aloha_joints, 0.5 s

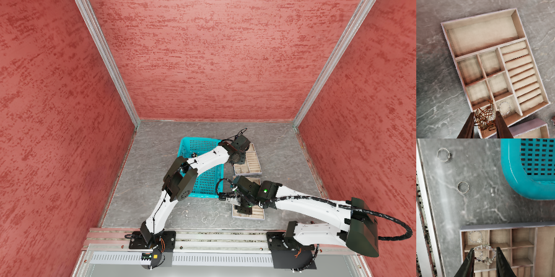R joints 60 72 48 -45 -2 -25, 133 -67 94, 15 31 -94, 99 -10 12, 27. L joints -50 128 109 -39 -6 -35, 382 -102 87, 41 -31 -86, -26 -94 21, 25. Camera -122 62 880, 63 0 -77, 1 -100 0
[-0.868, 2.241, 1.896, -0.687, -0.111, -0.606, 0.26, 1.048, 1.261, 0.836, -0.785, -0.031, -0.439, 0.27]

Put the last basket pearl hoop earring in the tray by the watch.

[-0.925, 2.443, 2.101, -0.696, -0.209, -0.720, 0.20, 1.052, 1.154, 0.618, -0.570, -0.034, -0.407, 0.23]
